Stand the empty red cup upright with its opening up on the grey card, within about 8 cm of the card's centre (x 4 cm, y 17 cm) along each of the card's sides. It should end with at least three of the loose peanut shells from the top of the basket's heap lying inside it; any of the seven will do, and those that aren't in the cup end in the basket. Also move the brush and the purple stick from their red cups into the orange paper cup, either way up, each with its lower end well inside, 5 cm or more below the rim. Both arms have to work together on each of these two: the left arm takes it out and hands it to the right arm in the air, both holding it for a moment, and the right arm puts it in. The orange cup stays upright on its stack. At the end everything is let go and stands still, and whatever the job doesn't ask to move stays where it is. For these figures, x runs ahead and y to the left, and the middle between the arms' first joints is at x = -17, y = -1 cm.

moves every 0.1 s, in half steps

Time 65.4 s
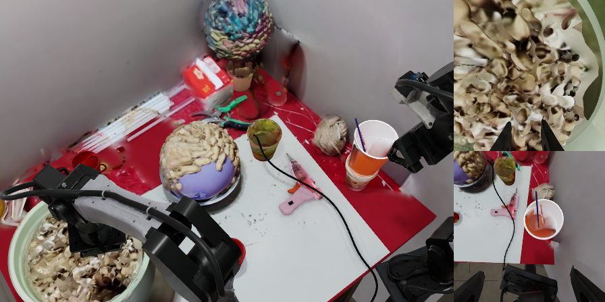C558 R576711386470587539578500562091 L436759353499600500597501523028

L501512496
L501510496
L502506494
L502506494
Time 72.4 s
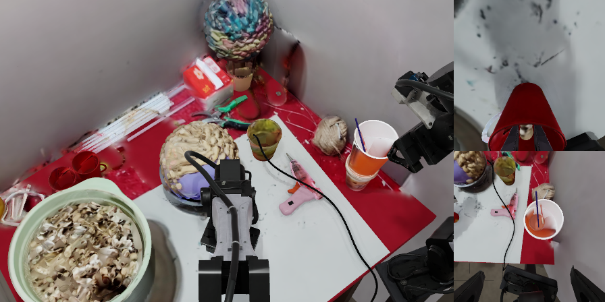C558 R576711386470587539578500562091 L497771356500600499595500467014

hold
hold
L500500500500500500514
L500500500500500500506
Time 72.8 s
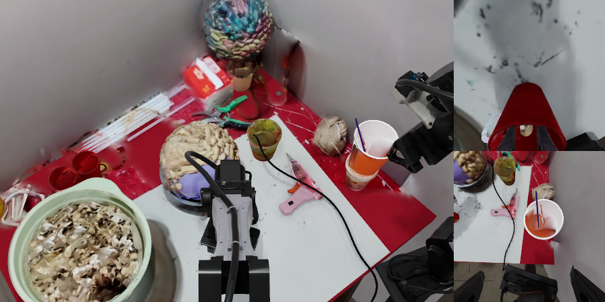C558 R576711386470587539578500562091 L497771356500600499595500468022

hold
hold
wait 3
L500494500504500500500
L500486500509500499500
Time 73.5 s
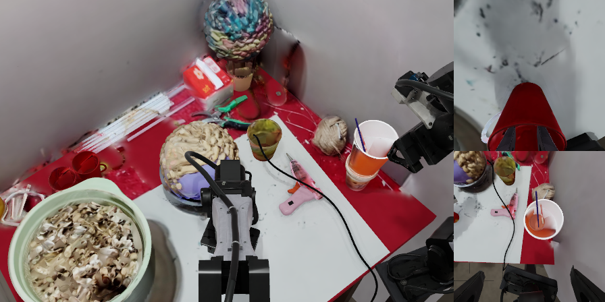C558 R576711386470587539578500562091 L497771356500600499595500468020

L500464500520500499500
L499442502528498500500
L498416499528492500500
L498400499525486501500
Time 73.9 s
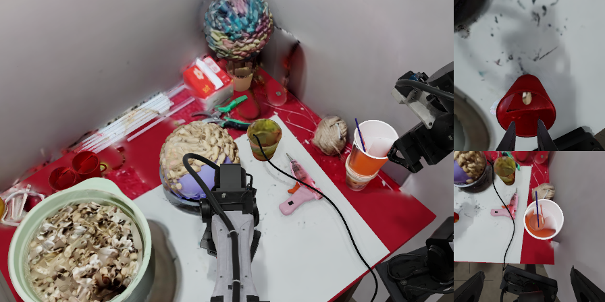C558 R576711386470587539578500562091 L497763354499599510595504469020

L482388508521478502508
L465386512518470505508
L440414505511468504500
L422438497509466504500
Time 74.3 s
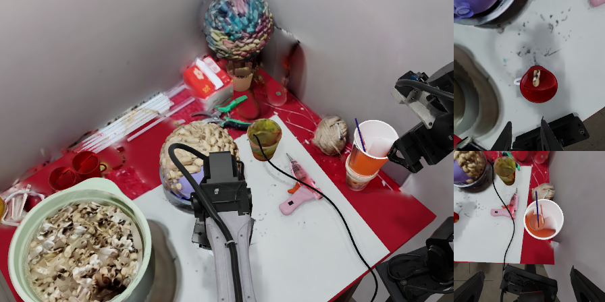C558 R576711386470587539578500562091 L491750354496599515599506485028

L420454490505474504500
L421464489505482504500
L419470488503486503500
L417474487503486503500
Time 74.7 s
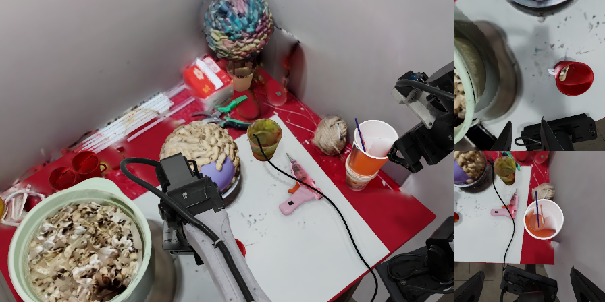C558 R576711386470587539578500562091 L477747350491599512600508503028

L442476495503494503500
L442480495504496501500
L429482494506490502500
L415486493505486504500
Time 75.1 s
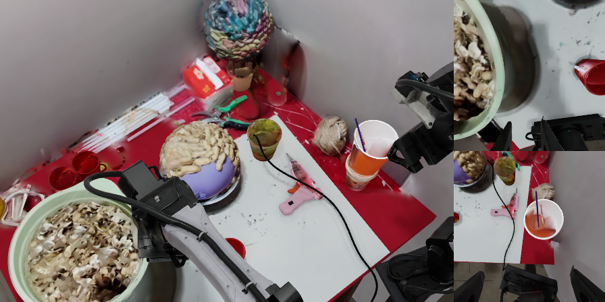C558 R576711386470587539578500562091 L466747347490599509599509513028

L438484499507494503500
L439488498507494503500
L429490496507488505500
L418494496507484505500
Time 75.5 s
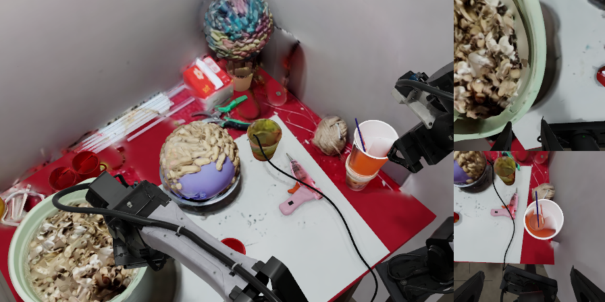C558 R576711386470587539578500562091 L456749344489599507597510522028

L436492499507490505500
L443490497507492505500
L445486498507492505500
L444486500507492505500
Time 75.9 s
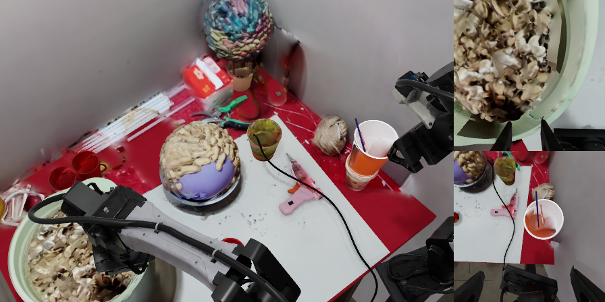C558 R576711386470587539578500562091 L447751342488599506595510529028

L452486501507494505500
L459486501507494505500
L463484503507496505500
L471482504507498505500
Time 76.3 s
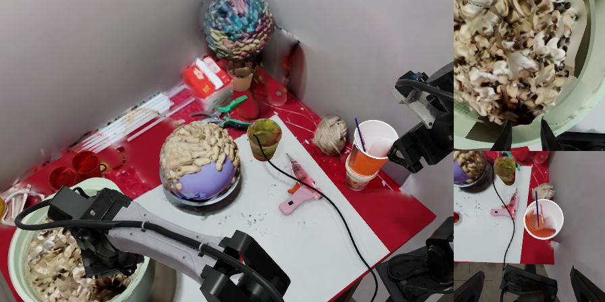C558 R576711386470587539578500562091 L443752341488599505594510532028

L473482504507498505500
L471482504506498507500
L466484504506496507500
L467484502506496507500
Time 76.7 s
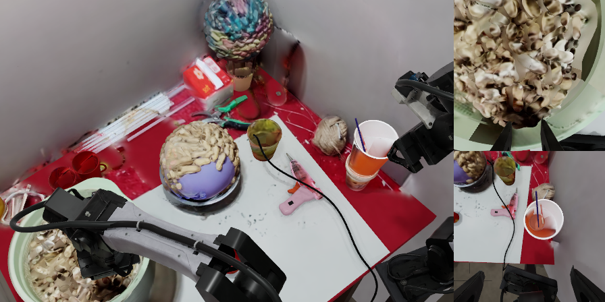C558 R576711386470587539578500562091 L441752341488599505594510534028

L471482504507496505500
L475480503505498504500
L479480505506500507500
L481480504506500507500
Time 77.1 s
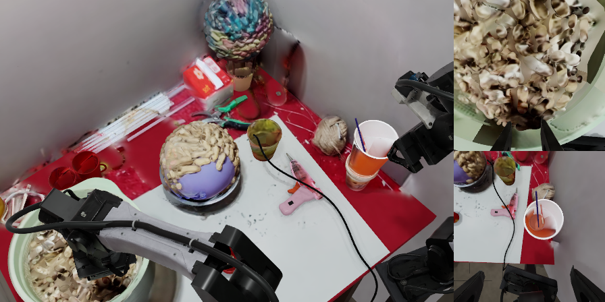C558 R576711386470587539578500562091 L440753341487599505593510535028

L483480504505500504500
L484480502505500504500
L488484504505500504500
L497492503
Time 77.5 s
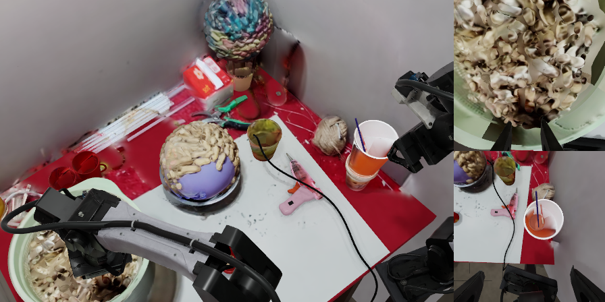C558 R576711386470587539578500562091 L437751341485599506593512535028

L501496503
L501496503
hold
hold
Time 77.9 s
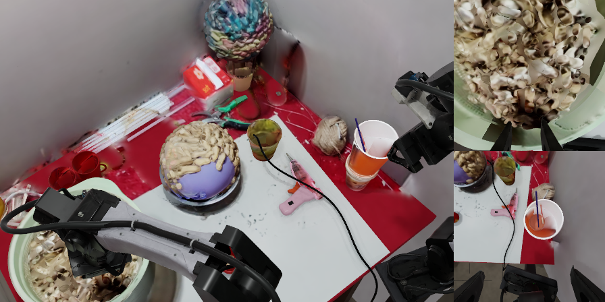C558 R576711386470587539578500562091 L437750342485599507593512535028

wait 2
L500510500498500495500
L500520500495500492500
L499534502492498486500
L500542500491498484500
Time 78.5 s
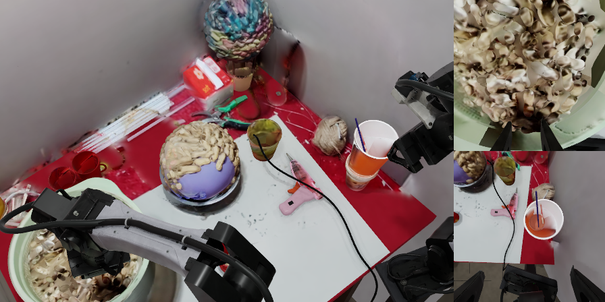C558 R576711386470587539578500562091 L437753342489599505593508535028

L500538500491498484500
L500530500494498487500
L500524500495498490500
L502522501497498492500
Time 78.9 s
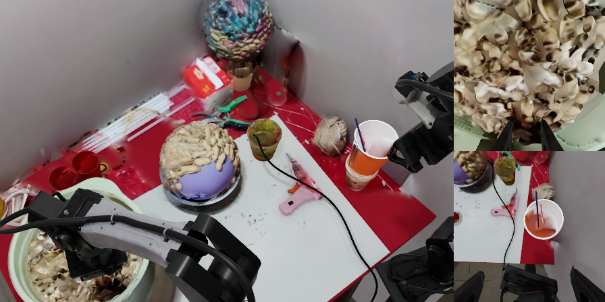C558 R576711386470587539578500562091 L437757342495600502594504535028

L500522500495498492500
L503520499497498492500
L503520499497498492500
L503520499496498494500
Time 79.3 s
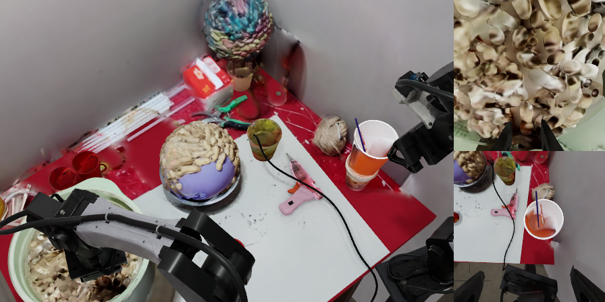C558 R576711386470587539578500562091 L437759342498600501594502535028

L503518499496498494500
L503514499
L503510499
L501510498
L501510498
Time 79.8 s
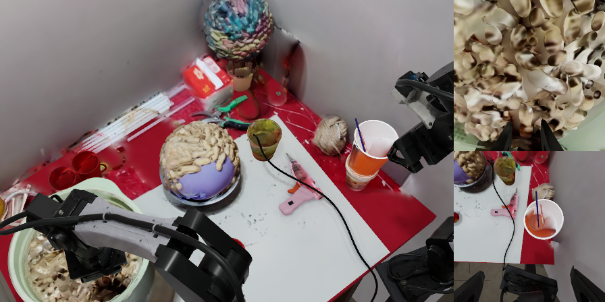C558 R576711386470587539578500562091 L437760342499600500594501535028

L503510499
L503508499499498497495
L501506498498500499495
L500504500498500499494
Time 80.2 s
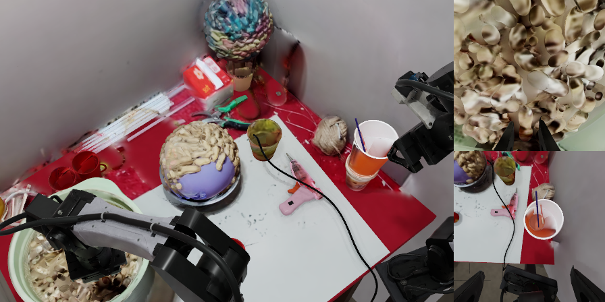C558 R576711386470587539578500562091 L437761342500600500594500535023

L500504500498500499494
L500502500500500500494
L500500500500500500494
L500500500500500500494
